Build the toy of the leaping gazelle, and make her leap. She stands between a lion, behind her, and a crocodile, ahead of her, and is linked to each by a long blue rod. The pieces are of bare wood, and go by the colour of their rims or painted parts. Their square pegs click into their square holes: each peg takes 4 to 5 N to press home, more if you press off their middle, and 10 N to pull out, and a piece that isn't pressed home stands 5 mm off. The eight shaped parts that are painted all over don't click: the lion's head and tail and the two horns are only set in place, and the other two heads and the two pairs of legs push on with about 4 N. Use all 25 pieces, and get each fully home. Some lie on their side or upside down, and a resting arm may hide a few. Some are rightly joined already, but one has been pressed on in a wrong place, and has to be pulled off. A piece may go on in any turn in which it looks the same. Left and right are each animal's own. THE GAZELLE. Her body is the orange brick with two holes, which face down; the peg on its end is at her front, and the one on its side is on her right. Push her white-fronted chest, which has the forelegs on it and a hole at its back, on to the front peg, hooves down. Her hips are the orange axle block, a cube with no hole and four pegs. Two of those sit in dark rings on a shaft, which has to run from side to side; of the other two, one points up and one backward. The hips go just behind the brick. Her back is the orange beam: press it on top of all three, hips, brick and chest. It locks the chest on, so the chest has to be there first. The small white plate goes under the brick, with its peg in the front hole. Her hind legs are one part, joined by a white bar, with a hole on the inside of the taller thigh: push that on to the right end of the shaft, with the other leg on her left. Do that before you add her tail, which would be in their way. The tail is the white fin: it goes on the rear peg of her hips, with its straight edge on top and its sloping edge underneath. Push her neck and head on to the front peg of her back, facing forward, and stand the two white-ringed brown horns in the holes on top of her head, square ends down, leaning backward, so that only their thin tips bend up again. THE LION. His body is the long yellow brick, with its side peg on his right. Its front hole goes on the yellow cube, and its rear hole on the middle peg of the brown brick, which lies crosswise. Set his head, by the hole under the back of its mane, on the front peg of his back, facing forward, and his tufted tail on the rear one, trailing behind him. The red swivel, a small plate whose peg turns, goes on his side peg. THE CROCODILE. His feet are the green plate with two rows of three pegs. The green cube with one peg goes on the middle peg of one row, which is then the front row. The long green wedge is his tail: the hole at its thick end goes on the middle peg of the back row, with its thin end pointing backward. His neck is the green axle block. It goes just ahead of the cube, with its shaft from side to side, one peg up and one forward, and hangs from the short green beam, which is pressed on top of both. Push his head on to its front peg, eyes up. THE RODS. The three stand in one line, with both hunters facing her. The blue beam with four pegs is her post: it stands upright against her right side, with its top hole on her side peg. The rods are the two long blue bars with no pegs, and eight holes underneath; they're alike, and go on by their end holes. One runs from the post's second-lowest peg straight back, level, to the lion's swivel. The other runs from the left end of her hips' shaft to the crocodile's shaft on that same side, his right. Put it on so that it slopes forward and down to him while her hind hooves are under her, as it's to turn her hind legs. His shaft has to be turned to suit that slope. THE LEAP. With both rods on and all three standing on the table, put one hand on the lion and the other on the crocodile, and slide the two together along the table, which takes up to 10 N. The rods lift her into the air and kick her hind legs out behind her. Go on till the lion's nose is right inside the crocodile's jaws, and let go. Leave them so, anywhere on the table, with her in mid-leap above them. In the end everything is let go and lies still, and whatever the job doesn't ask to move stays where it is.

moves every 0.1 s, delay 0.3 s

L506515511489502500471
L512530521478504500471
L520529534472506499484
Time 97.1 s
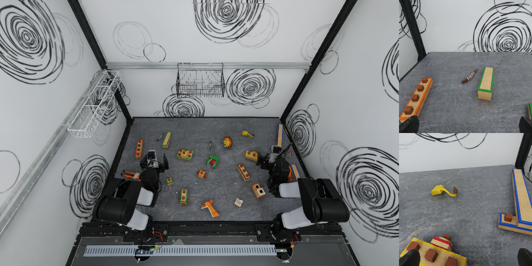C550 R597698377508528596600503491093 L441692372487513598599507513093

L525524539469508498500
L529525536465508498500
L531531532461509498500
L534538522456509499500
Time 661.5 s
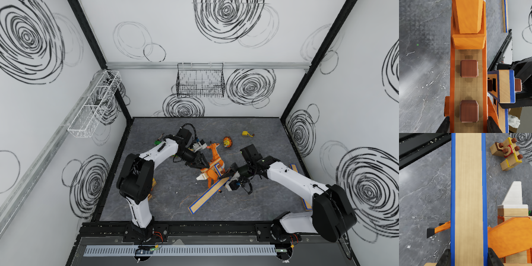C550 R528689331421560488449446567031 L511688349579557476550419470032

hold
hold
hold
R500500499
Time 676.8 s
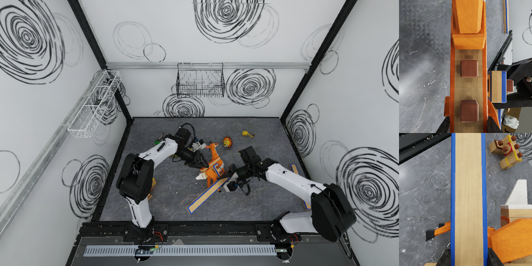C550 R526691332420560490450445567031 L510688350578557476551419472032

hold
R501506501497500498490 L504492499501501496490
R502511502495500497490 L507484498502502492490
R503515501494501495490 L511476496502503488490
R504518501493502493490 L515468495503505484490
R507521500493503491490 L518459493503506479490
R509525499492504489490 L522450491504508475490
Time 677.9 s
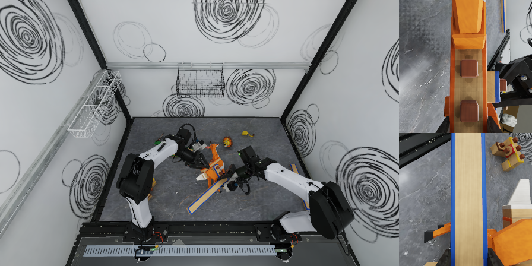C550 R526692331420559487450447568031 L511687349579556475549418472032

R507519500494503491490 L515463494504505482490
R505515501496502493490 L512471497503504486490
R503511502497502495490 L509476498503503489490
R502508503498501496490 L507480500503502492490
R502508503498501496490 L507481500503502492490
R501506504499501497490 L505484501503501494490
R500505504499501498490 L503487502503501495490
R500504504500501499490 L502490502503500496490
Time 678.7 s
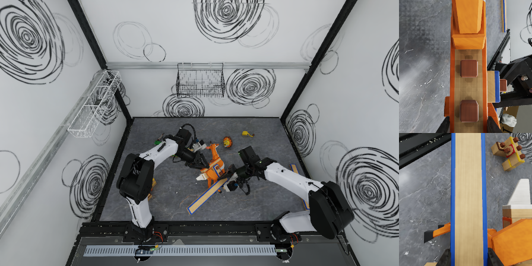C550 R526692331421559487449447568031 L511688349579556475550418473032

R499502505 L500492503503500498490
R499501505500500500490 L499495503503500499490
R499500504501500500490 L498497504502499500490
R498499505 L498499503502499501490
R498499505 L498499503
R499499505 L498499503
R499499504 L498499503
R499499505 L498499503
R498499505 L498499503
R498499505 L498499503
R498499505 L498499503
R498499505 L498499503
R499499505 L498499503
R499499504 L498499503
R499500504 L499499502
R499501503 L499499502
R499501503
R499501503
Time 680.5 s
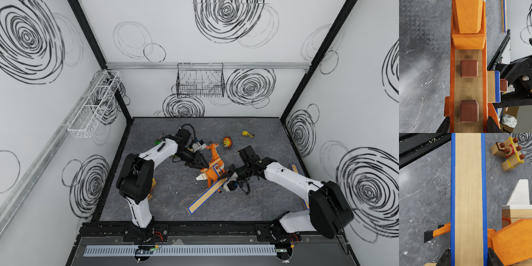C550 R526691331421559487449447568031 L510688349579556475550418473032

R499501503
R499501503
R499501503
R499501503
R499500503
R500500502
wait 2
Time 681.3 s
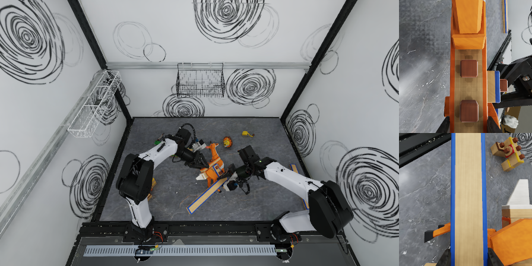C550 R525692332421559487449447568031 L510688350579557476550418472032

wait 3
R500500501500500500534
R500500501500500500534
R500500502500500500523
L503497498
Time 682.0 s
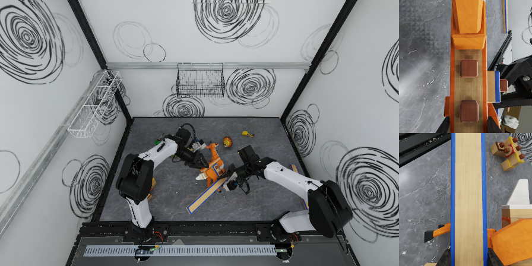C550 R525692332421559487449447568041 L510688350578557476551419472032

L504496497
L503496497
R510497497499499499500 L503496497
R519493494498498498500 L503496497
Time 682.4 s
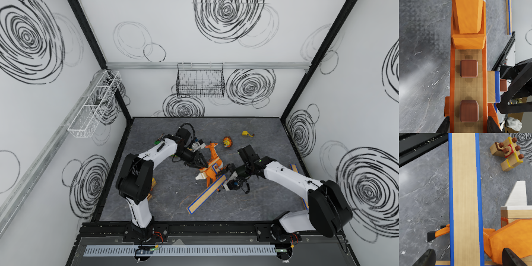C550 R525691332420559487449447568064 L509688351578559478552420471032

R529490503496503496500 L503496497
R533488510494508493500 L503496497
R539493525490519489500 L503496497
R544502535486528484500 L503497497
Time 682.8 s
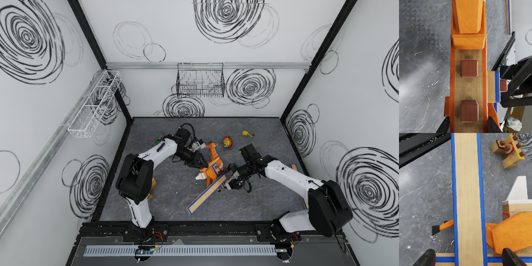C550 R529691333421560486449449570064 L509688351578559478552420471032

R552513541481536480500 L503497497
R557521543477541477500 L503497497
R562523539476543478500 L503497497
R565522536476544478500 L503497497
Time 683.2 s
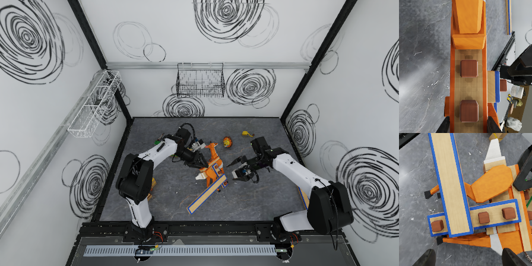C550 R543687345425566500466461585064 L509688351578559478552420471032

R570520531477545479500 L503497498
R572519527477545480500 L503497498
R575518520477546481500 L502498498
R577518515478546482500 L501498498
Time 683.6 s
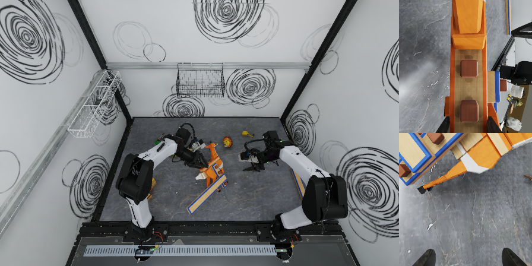C550 R562691358440579514503485599064 L510688350578558478552420471032

R578516508478546483500 L501499498
R579515503479546484500 L502499498
R580514497479545484500 L502499498
R580513492479545484500 L502499498
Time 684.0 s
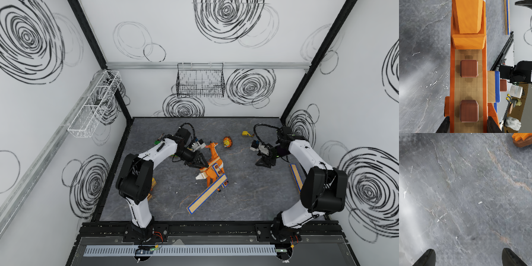C550 R585695365459589520548502588064 L510688350578558477551419471032

R579511486480545484500 L501499498
R578510481480545484500 L501499498
R576509475481544485500 L501499498
R575508473482543485500 L502499498
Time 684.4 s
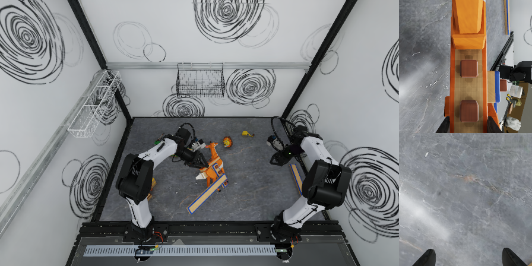C550 R610698365478596517583509555064 L510688350578558477551419471032

R564511475486535487500 L502499498
R553512480489528489500 L501499498
R532516484492517492500
R518518489493509495500
